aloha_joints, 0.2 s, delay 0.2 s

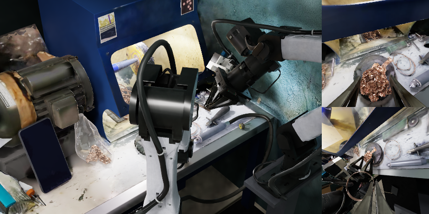R joints 1 53 36 -45 -30 30, 218 -123 134, 41 51 -76, -21 -75 -62, 3. L joints -48 92 22 34 -21 -16, 282 -15 50, 77 -33 -54, -38 -92 2, 60. Camera -409 531 807, 62 -50 -60, -62 -78 0
[-0.843, 1.603, 0.381, 0.592, -0.364, -0.272, 0.65, 0.011, 0.923, 0.629, -0.777, -0.522, 0.518, 0.04]

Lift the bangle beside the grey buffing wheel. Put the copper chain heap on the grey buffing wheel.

[-0.833, 1.634, 0.352, 0.600, -0.343, -0.257, 0.83, 0.010, 0.923, 0.629, -0.777, -0.522, 0.518, 0.00]
